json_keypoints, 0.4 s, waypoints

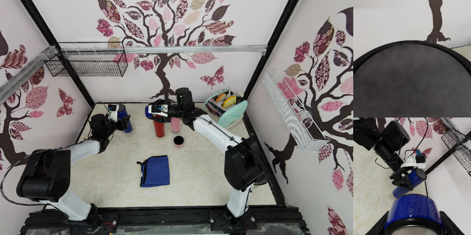R 408 53 287, 22 94 -25, 81 -3 59, 63. L 492 241 163, 92 -28 -28, -29 -96 -1, 65. Camera -58 -56 798, 64 -1 -77, -2 -100 0
{"right": {"points": [381.8, -60.5, 316.3, 374.3, 54.2, 262.4, 441.2, 51.6, 310.9]}, "left": {"points": [381.9, 274.2, 196.3, 479.8, 199.9, 163.1, 504.7, 281.5, 163.6]}}

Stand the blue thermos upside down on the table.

{"right": {"points": [362.0, 11.7, 274.5, 376.6, 132.0, 287.4, 416.2, 119.3, 293.0]}, "left": {"points": [380.0, 277.7, 173.0, 485.4, 227.0, 138.0, 496.9, 270.1, 138.6]}}
